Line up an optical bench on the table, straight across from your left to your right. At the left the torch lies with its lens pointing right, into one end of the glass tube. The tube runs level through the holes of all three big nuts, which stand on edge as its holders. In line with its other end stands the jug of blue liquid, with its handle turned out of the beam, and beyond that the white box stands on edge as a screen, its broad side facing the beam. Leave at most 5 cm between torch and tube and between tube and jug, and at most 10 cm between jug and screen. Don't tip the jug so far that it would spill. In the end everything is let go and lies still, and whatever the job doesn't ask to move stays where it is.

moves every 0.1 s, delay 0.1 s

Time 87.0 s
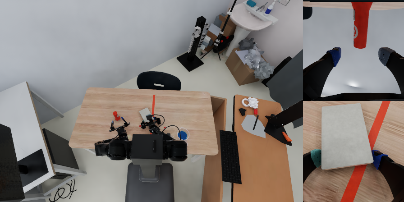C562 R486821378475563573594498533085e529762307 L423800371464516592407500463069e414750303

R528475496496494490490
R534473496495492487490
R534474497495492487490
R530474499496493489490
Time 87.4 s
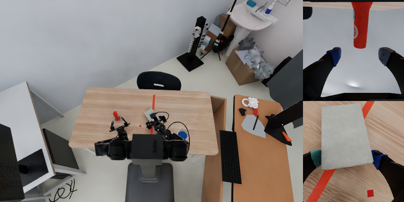C562 R499814376482574565590486541085e544759306 L423800371464516592407500463069e414750303

R523479498496493492490
R524481497496493491490
R527481497495493490490
R525482497495494491490
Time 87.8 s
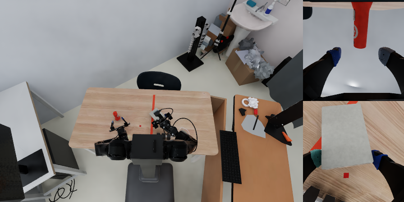C562 R511806374487581557583477551085e554753308 L423800371464516592407500463069e414750303

R526482498496494490490
R527481496495494489490
R526483497495495491490
R526483497495494491490
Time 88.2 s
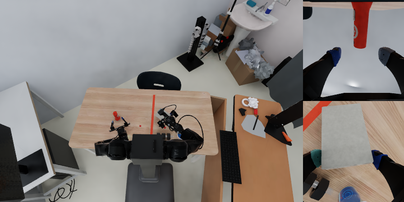C562 R524799372497588548574470560085e563746309 L423800371464516592407500463069e414750303

R529483496495494489490
R527483499496495490490
R526485497496494490490
R530485496495494489490
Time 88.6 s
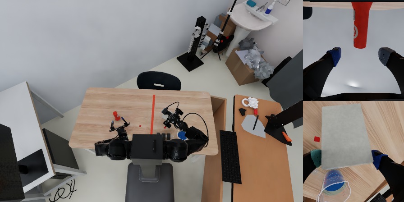C562 R535793370506591541564465569085e568740309 L423800371464516592407500463070e414750303

R528487496495496490490
R528488496495495489490
R530489494494494488490
R526491495496496490490
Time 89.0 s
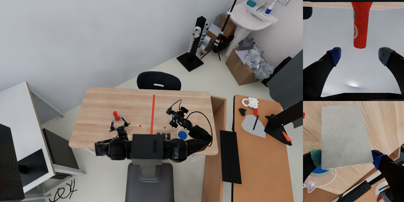C562 R546789368517592534554462575085e571736308 L423800371464516592407500463070e414750303

R526493493495495489490
R530493490493493487490
R525494492495496490490
R524497489495496490490
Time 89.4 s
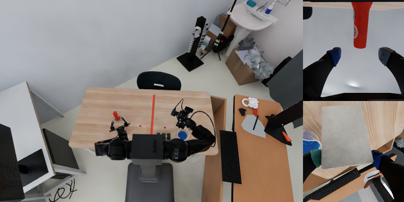C562 R559786364530591527542461582085e574731306 L423800371464516592407500463070e414750303

R527499484492493487490
R522499488494495490490
R518502485494495491490
R522505479491493488490e505489495
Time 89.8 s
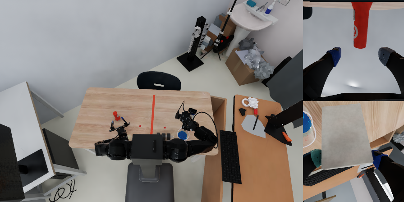C562 R567785359541588522531464588085e576728304 L423800371464516592407500463070e414750303

R517505482492495491490e504490497
R513506481493495492490
R514507476491493490490
R512508477491495492490
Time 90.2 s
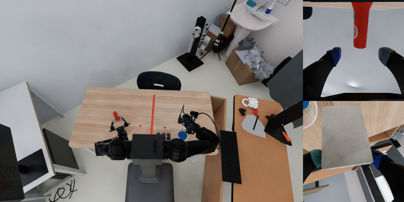C562 R574788350552584515519471594085e578725302 L423800371464516592407500463070e414750303

R508510478492495494490
R507510479493494494490
R506512477492495494490
R504508485495497496490
